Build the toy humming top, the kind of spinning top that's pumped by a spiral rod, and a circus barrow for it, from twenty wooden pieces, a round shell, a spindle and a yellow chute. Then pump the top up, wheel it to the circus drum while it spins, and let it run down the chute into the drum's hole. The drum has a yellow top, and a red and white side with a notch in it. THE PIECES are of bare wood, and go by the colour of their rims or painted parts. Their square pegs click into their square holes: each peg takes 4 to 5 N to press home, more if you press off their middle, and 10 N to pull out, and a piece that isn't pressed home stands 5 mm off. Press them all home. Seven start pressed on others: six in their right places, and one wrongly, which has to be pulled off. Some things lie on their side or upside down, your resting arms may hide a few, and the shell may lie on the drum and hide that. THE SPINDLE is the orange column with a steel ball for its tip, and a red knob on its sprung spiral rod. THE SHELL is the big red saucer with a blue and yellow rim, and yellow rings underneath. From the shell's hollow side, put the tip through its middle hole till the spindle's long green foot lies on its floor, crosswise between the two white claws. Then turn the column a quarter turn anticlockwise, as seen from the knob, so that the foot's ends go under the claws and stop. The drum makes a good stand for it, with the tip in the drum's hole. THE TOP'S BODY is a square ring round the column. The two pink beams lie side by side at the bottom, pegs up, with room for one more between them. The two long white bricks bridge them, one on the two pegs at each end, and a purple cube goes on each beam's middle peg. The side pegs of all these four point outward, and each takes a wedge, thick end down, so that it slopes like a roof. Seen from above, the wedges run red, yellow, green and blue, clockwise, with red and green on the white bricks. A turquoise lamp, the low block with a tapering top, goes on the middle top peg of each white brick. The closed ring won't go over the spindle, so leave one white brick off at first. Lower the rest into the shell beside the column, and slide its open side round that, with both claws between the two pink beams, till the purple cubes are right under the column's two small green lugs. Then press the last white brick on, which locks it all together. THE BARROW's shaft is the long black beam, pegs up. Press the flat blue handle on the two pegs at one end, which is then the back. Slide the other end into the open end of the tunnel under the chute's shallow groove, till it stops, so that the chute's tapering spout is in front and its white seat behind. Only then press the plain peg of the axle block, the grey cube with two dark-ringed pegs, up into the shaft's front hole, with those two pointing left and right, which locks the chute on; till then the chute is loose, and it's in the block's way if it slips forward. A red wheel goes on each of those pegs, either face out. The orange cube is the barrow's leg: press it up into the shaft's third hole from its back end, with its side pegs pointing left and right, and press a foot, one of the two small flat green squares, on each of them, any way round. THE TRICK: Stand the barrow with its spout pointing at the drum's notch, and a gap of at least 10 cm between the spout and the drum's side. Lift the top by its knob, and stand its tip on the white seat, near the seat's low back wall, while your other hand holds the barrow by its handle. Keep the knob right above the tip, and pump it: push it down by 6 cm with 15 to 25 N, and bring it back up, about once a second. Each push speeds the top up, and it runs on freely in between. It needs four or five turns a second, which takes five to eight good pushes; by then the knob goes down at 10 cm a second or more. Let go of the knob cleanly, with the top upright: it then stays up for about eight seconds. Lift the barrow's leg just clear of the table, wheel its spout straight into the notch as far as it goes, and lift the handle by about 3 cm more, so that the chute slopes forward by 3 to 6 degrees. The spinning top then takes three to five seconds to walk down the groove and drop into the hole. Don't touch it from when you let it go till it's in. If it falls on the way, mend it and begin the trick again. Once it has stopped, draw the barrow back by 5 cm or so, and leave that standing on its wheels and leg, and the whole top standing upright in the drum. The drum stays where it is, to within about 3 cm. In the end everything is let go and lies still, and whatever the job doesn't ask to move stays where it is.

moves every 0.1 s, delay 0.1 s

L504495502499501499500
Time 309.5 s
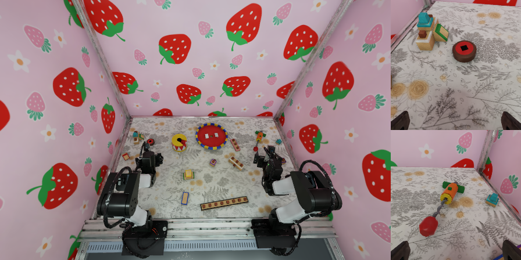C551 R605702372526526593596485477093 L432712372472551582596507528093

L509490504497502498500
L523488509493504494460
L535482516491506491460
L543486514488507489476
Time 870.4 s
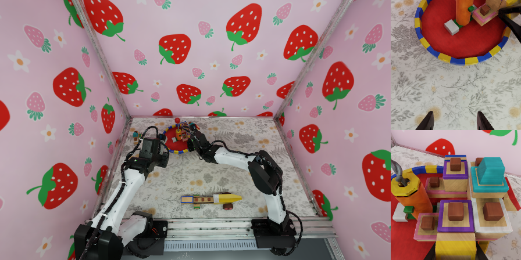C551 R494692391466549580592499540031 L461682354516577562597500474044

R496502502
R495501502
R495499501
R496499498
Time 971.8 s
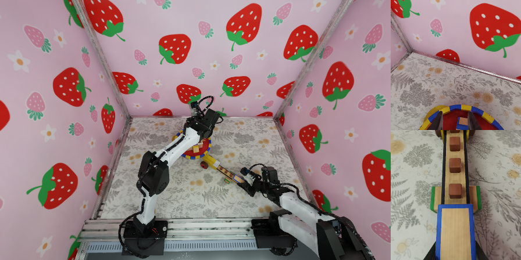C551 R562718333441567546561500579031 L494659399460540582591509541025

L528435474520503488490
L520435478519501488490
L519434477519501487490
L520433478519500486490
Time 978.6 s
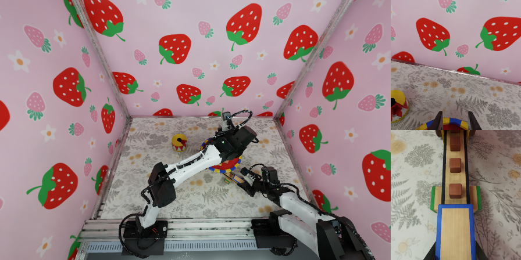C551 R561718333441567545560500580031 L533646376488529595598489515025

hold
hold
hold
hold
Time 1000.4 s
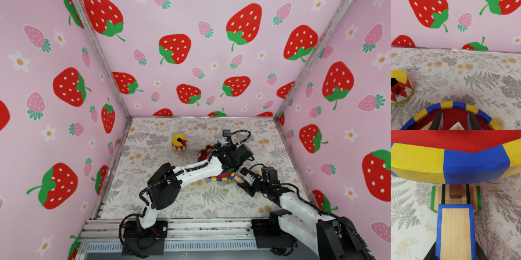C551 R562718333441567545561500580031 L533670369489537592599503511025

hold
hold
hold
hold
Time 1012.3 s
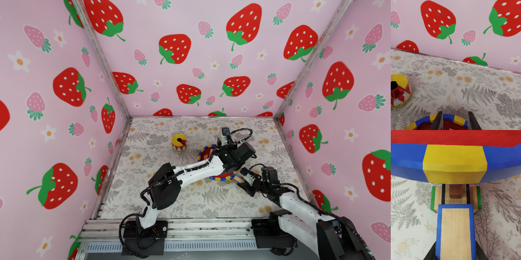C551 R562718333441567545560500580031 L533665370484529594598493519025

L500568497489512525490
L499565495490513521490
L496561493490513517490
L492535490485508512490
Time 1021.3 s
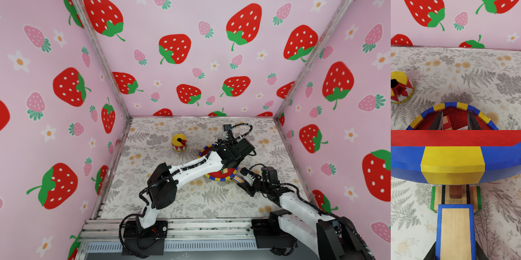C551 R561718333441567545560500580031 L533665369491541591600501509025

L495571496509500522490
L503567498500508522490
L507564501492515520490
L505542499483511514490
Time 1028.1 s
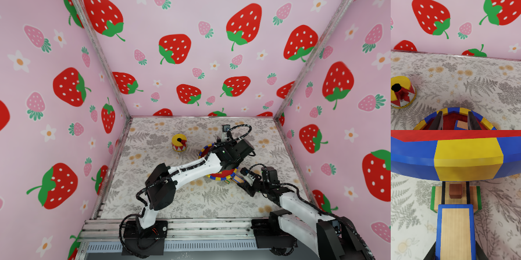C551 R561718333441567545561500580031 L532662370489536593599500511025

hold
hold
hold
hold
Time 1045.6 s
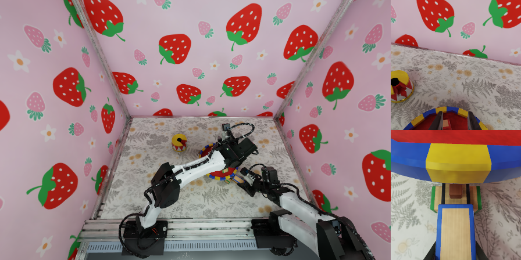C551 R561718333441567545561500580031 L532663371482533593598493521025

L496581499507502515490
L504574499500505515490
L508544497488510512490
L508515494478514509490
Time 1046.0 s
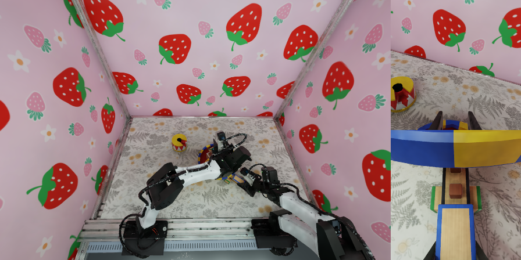C551 R561718333441567545561500580031 L528669371477519596596489525025

L507486495479514508490
L508457497486511504490
L502463497491507502490
L496478497494504503490
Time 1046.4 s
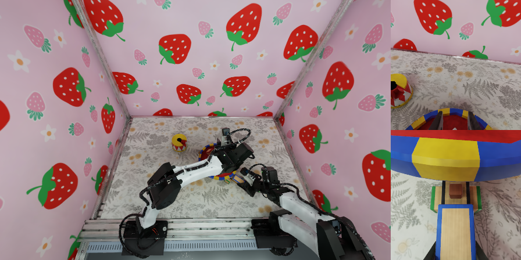C551 R561718333441567545561500580031 L534663371489533594599496513025

L492496496495502505490
L493503497496502505490
L494501498497501503490
L495500499498501503490
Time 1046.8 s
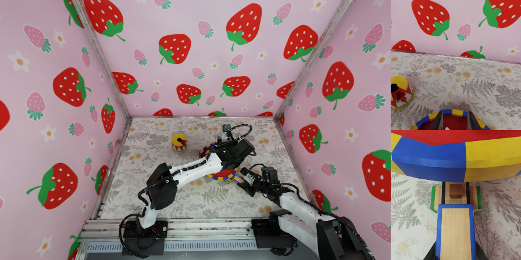C551 R561718333441567545561500580031 L533662370489535593599498512025

L495499499
L496498499
L497497499
hold
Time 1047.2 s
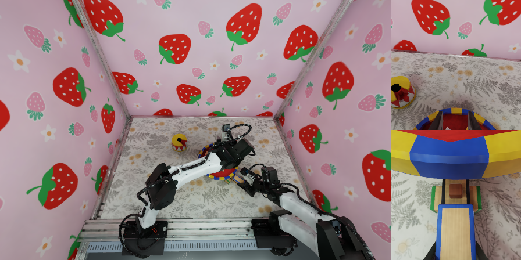C551 R561718333441567545561500580031 L532662370489536593599500511025

hold
L500504500
L500504500
L501503500
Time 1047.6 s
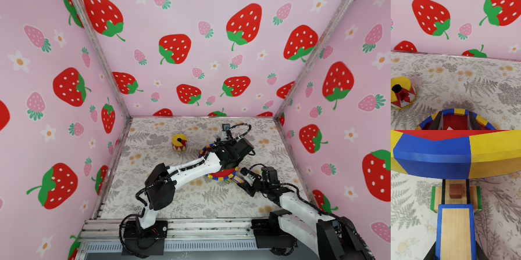C551 R561718333441567545561500580031 L532662370489536593599501511025

hold
hold
hold
hold
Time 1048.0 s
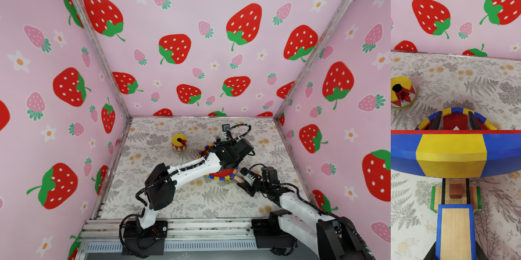C551 R561718333441567545561500580031 L532662370489536592599501511025

hold
hold
hold
hold
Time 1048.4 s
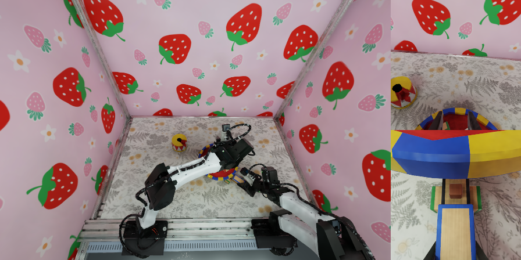C551 R561718333441567545561500580031 L532662370489536592599501511025

hold
hold
hold
hold
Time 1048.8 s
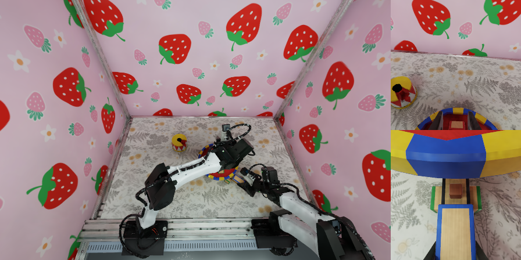C551 R561718333441567545561500580031 L532662370489536592599501511025

hold
hold
hold
hold
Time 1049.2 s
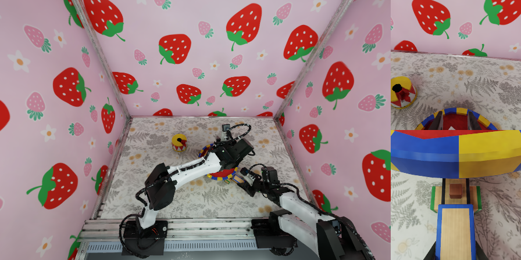C551 R561718333441567545561500580031 L532662370489536592599501511025

hold
hold
hold
hold
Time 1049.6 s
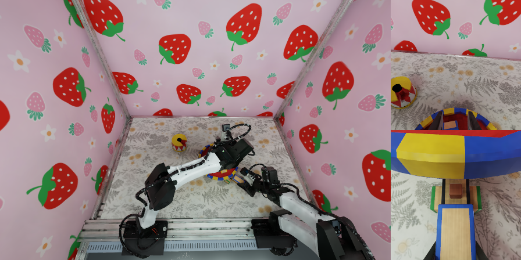C551 R561718333441567545561500580031 L532662370489536593599501511025

hold
hold
hold
hold
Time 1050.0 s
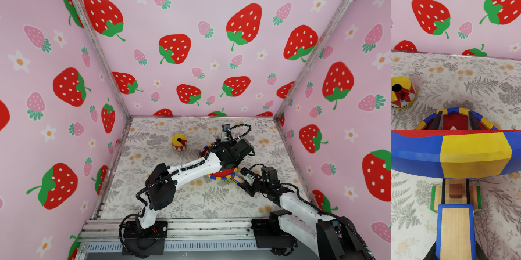C551 R561718333441567545561500580031 L532662370489536592599501511025

hold
hold
hold
hold
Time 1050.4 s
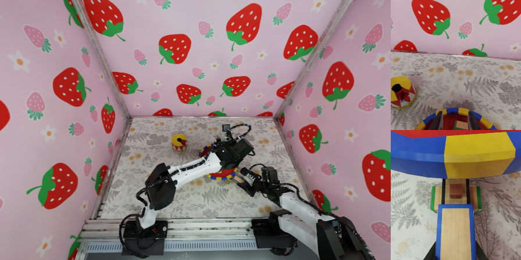C551 R561718333441567545561500580031 L532662370489536593599501511025

hold
hold
hold
hold
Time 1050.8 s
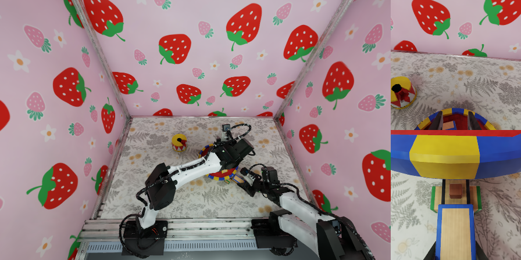C551 R561718333441567545561500580031 L532662370489536593599501511025

hold
hold
hold
hold
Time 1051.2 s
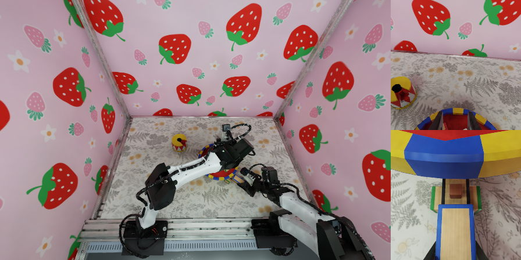C551 R561718333441567545561500580031 L532662370489536593599501511025

hold
hold
hold
hold
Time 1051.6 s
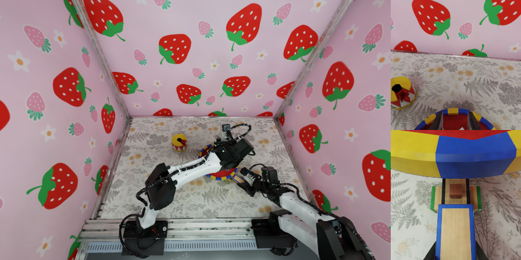C551 R561718333441567545561500580031 L532662370489536593599501511025

hold
hold
hold
hold
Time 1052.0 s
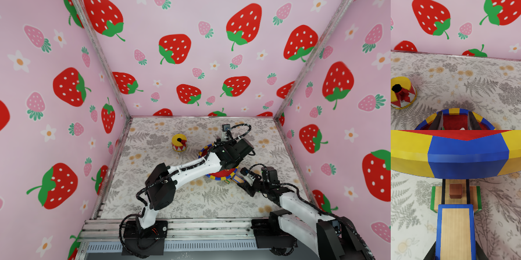C551 R561718333441567545561500580031 L532662370489536593599501511025

hold
hold
hold
hold
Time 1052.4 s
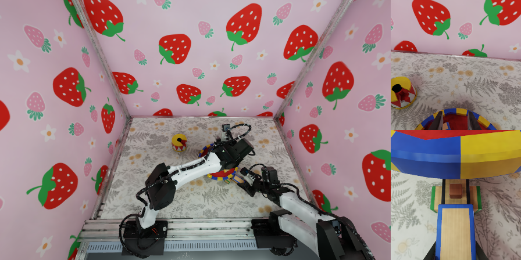C551 R561718333441567545561500580031 L532662370489536593599501511025

hold
hold
hold
hold
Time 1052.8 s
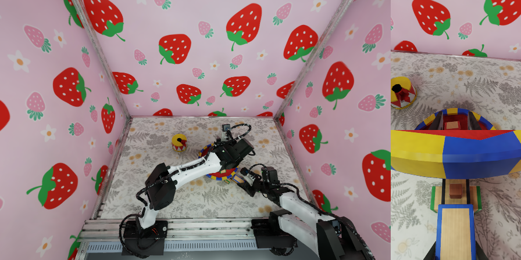C551 R561718333441567545561500580031 L532662370489536593599501511025

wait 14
L498515495494494502490
L497529490488488503490
L496542493497489505490
L491553493507492508490
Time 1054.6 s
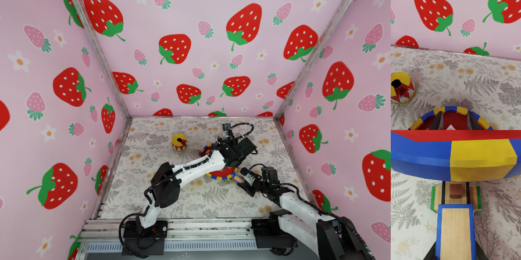C551 R561718333441567545561500580031 L534665371483539590598498519025

L489558493513497509490
L495567498513502510490
L498541501499505507490
L497517501486508506490
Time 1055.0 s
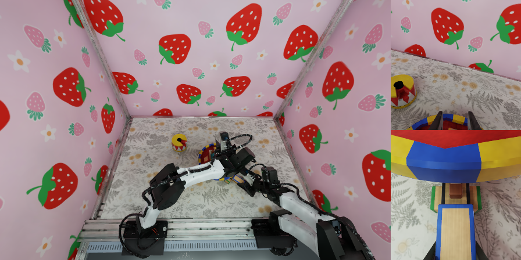C551 R562718333441567545560500580031 L530668369477518596596489526025

L504493500479513509490
L507466500481514508490
L505469499486511505490
L500485496490508505490
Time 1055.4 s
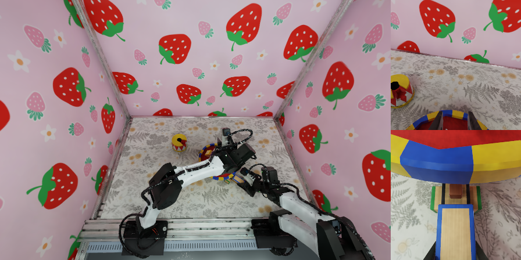C551 R562718333441567545561500580031 L534661370487531594599495516025

L495503495492505507490
L493505496494503506490
L494502497496502504490
L495500498497502503490
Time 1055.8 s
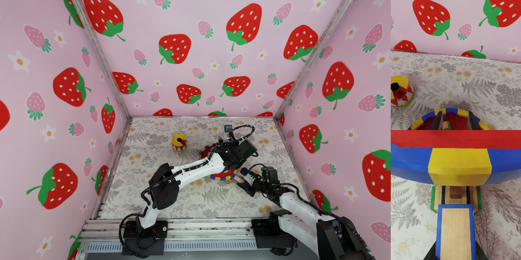C551 R562718333441567545561500580031 L534663369488536593599500513025

L496498499498502502490
L496496500
L496496500
L497496500
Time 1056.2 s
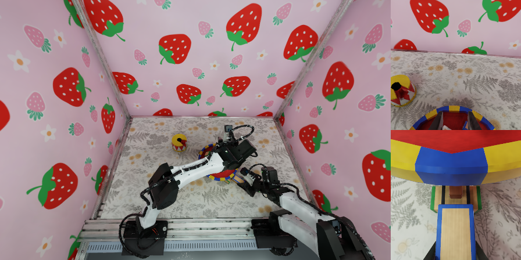C551 R562718333441567545561500580031 L534662369489537592599502511025

L498499499
hold
L500503500
hold
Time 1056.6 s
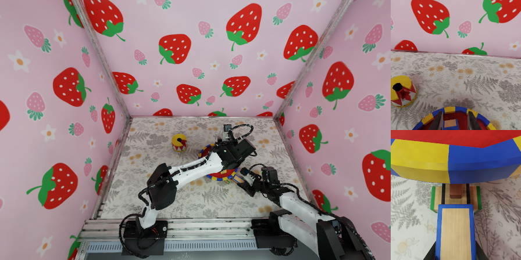C551 R562718333441567545561500580031 L533662369489537592599503511025

hold
hold
hold
hold
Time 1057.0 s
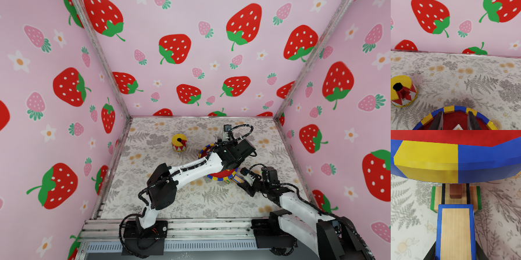C551 R562718333441567545561500580031 L533662369489537592599503511025

hold
hold
hold
hold
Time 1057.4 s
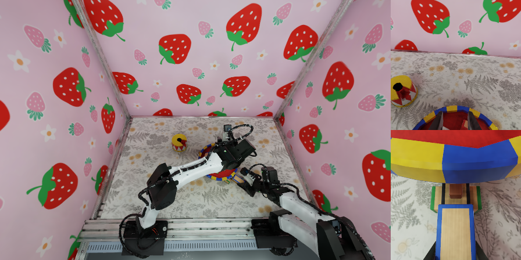C551 R562718333441567545561500580031 L533662369489537592599503511025

hold
hold
hold
hold
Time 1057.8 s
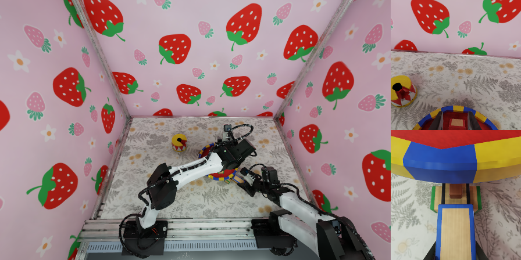C551 R562718333441567545561500580031 L533662369489537592599502511025

hold
hold
hold
hold
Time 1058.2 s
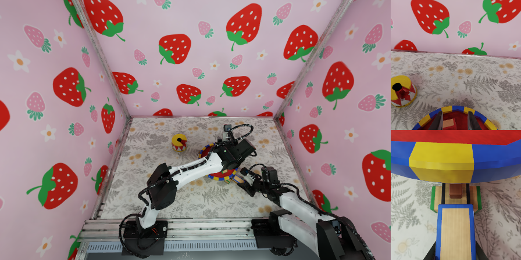C551 R562718333441567545561500580031 L533662369489537592599502511025

hold
hold
hold
hold
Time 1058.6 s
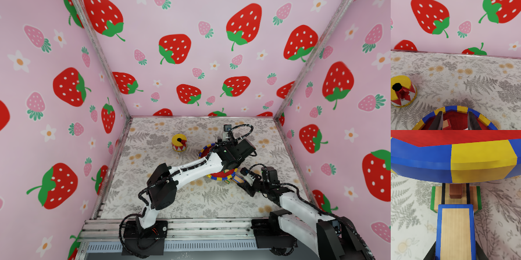C551 R562718333441567545561500580031 L533662369489537592599502511025

hold
hold
hold
hold
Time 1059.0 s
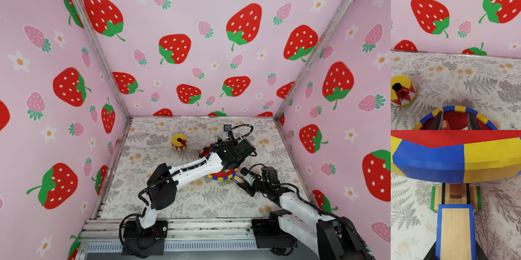C551 R562718333441567545561500580031 L533662369489537592599502511025

hold
hold
hold
hold
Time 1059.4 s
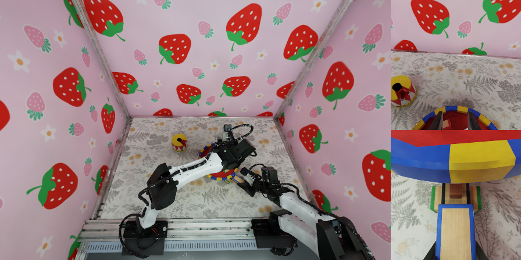C551 R562718333441567545561500580031 L533662369489537592599502511025

hold
hold
hold
hold
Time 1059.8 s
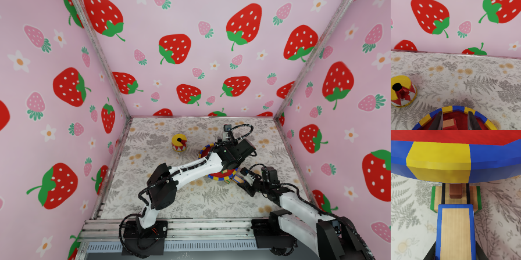C551 R562718333441567545561500580031 L533662369489537592599502511025

hold
hold
hold
hold
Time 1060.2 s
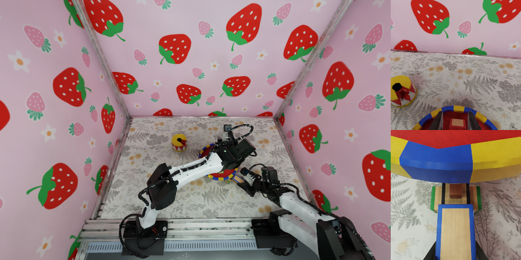C551 R562718333441567545561500580031 L533662369489537592599502511025

hold
hold
hold
hold
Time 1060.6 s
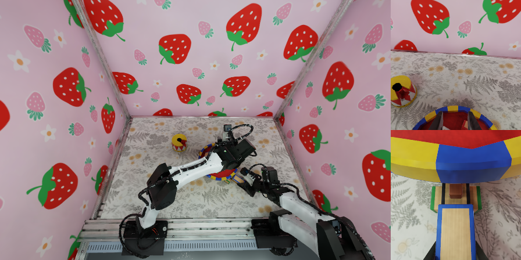C551 R562718333441567545561500580031 L533662369489537592599502511025

L500508500499500500490
L500514501497500501490
L500518501496501501490
L501517502496501500490
L501519502496501500490
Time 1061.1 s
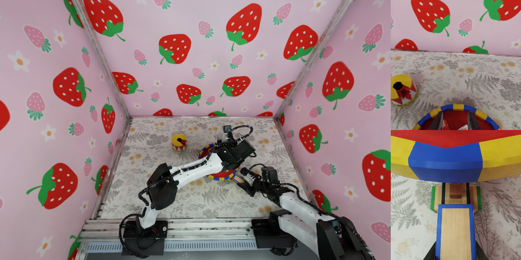C551 R562718333441567545561500580031 L532665369488538592599504511025

L502518503496501499490
L503518503496501499490
L504518503496502498490
L504519503495502498490
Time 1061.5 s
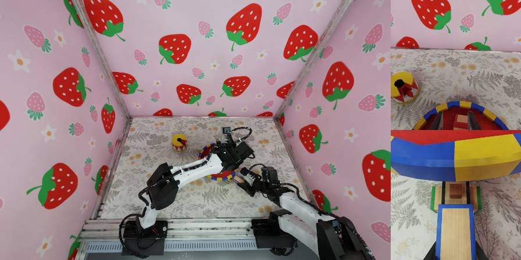C551 R562718333441567545561500580031 L532667369487539591599506511025

L504516503496502498490
L505511503496502498490
L505510503497501498490
L505509503497501498490
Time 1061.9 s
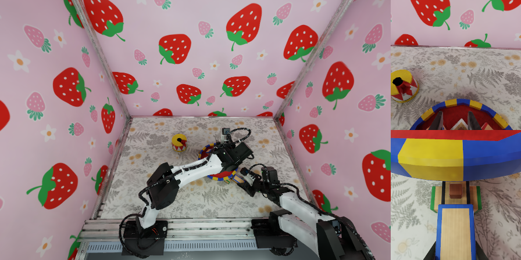C551 R562718333441567545561500580031 L532669369488541591599506511025

L504509503497501498490
L504508503497501498490
L504505502
L503503501
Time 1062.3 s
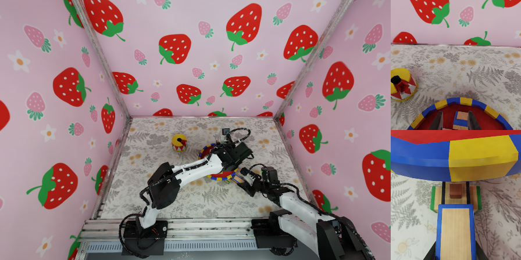C551 R562718333441567545561500580031 L532672369488543590599506510025

L503500500
L502497500
L501496500
L500496500
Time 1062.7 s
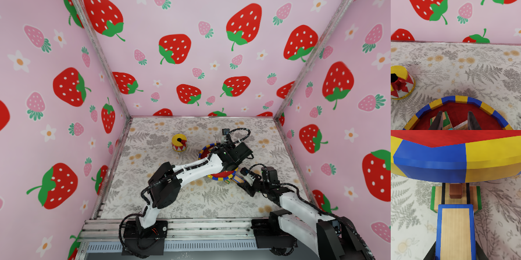C551 R562718333441567545561500580031 L533672369489544589599504510025

L500498500
hold
hold
L499479497498501499490
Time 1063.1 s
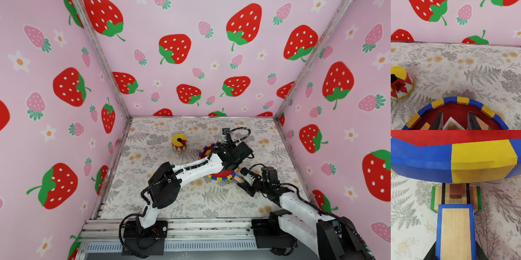C551 R562718333441567545561500580031 L533671370490543590599503510025

L500458494496502497490
L499476496500500499490
L496506498505497503490
L493541499507494510490
